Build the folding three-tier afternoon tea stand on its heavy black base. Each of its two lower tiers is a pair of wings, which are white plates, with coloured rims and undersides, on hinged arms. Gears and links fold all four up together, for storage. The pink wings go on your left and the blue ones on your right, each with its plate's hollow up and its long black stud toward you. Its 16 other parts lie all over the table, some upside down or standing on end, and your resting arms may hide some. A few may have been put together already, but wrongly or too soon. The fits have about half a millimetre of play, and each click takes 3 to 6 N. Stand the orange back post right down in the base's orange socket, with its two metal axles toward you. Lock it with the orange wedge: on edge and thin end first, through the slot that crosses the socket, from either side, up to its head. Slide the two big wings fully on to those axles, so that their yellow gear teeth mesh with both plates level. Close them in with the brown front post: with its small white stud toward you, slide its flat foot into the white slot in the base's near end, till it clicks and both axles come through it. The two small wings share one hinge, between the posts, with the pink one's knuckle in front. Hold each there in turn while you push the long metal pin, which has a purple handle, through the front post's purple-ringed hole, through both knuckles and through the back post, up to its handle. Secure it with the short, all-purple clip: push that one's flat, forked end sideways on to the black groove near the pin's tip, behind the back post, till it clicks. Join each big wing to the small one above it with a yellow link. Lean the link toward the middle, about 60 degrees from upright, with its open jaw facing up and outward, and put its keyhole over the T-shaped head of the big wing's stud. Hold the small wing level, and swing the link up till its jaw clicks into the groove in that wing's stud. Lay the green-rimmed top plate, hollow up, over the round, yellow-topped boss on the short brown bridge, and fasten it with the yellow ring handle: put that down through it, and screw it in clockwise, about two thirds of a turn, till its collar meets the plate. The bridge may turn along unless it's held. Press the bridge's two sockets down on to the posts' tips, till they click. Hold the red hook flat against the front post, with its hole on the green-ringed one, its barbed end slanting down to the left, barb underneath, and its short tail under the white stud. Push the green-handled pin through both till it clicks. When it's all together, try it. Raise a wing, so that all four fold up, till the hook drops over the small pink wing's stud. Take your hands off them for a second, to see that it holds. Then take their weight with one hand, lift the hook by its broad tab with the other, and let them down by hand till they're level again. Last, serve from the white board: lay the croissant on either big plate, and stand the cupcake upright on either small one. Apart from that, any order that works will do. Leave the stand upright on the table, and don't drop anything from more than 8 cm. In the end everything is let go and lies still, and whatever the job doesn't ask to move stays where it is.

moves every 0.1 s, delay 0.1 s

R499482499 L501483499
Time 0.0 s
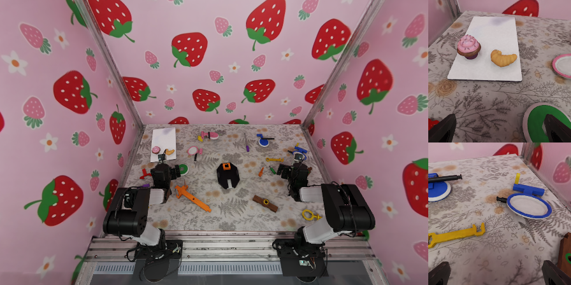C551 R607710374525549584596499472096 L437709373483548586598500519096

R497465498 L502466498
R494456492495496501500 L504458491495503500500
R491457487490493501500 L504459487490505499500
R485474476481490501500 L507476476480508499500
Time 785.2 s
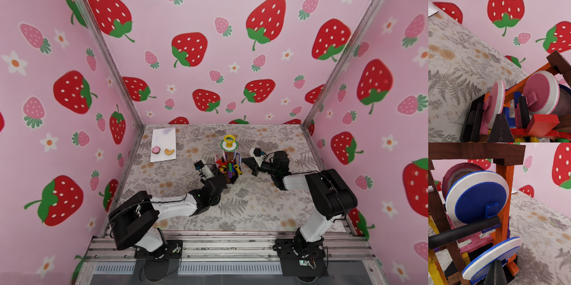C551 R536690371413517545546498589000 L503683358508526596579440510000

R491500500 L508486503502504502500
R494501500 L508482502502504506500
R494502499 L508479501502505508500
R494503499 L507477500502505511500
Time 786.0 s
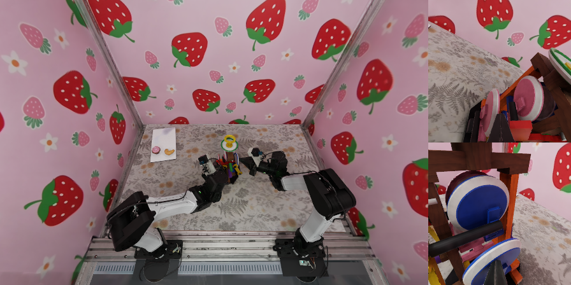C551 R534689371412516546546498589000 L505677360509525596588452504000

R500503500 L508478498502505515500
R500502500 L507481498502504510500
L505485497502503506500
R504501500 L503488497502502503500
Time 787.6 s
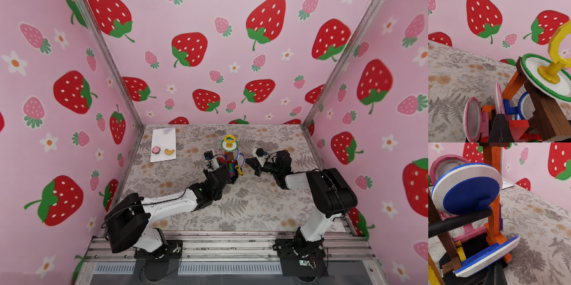C551 R541694372414522546547499588000 L507671360510524597594465498000

R503499496
R501498496
R501497495
R501497495
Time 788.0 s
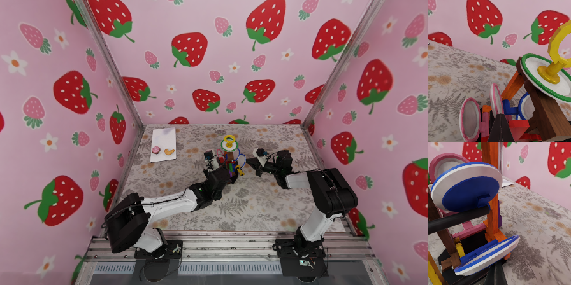C551 R542695373414523546547499588000 L507671360510524597594465498000

R501497495
R500497496
R500496497
R500495498
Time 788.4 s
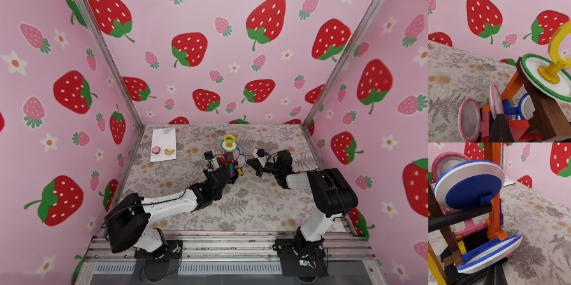C551 R543695372414523545546499589000 L507671360510524597594465498000

R500495499
R500496500
R500498501
hold
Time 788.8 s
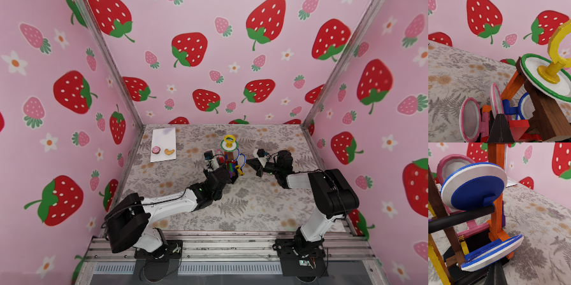C551 R542694371413523544545499590000 L507671360510524597594465498000

hold
R506505501500501499500 L499500501
R513510502499501497500
R517517502498501496500 L499501500499500499500
R517523501497500495500 L499502499499500498500
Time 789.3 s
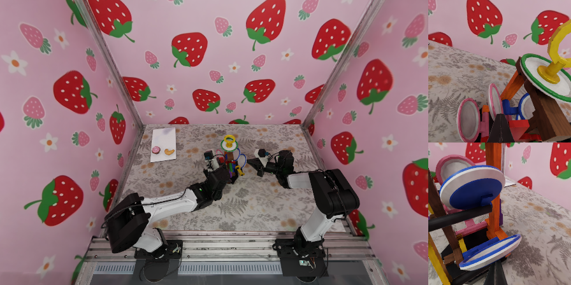C551 R545695372414523545545498589000 L507671360510524597594465498000

R514528499496499495500 L497506499499499494500
R512533499495499495500 L495510500499498490500
R510537498494499495500 L494514500498497487500
R508538498494499495500 L493518500498497486500
